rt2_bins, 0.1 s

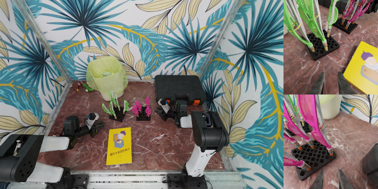R 407 -183 62, 54 74 -39, 80 -59 0, 25. L 300 175 61, 54 -73 -42, -77 -63 11, 25. Camera -33 -62 793, 62 -2 -79, -1 -100 1

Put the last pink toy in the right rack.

0 129 128 130 132 126 128 183 130 128 128 127 124 129 182
